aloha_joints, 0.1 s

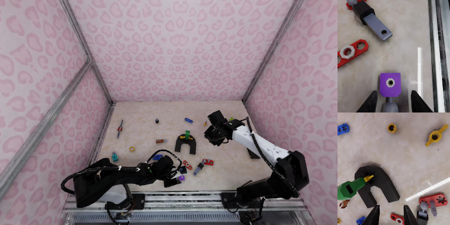R joints 26 83 65 -51 0 69, 295 -164 137, 32 16 -93, -63 -70 -33, 31. L joints -59 77 21 7 17 19, 108 20 26, 6 -68 -73, -99 -10 2, 45. Camera -133 67 872, 66 0 -75, -1 -100 -1
[-1.036, 1.350, 0.358, 0.126, 0.297, 0.324, 0.49, 0.448, 1.446, 1.136, -0.886, 0.002, 1.199, 0.34]

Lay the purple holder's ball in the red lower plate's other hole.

[-1.046, 1.417, 0.366, 0.197, 0.273, 0.312, 0.50, 0.448, 1.446, 1.136, -0.886, 0.002, 1.199, 0.33]
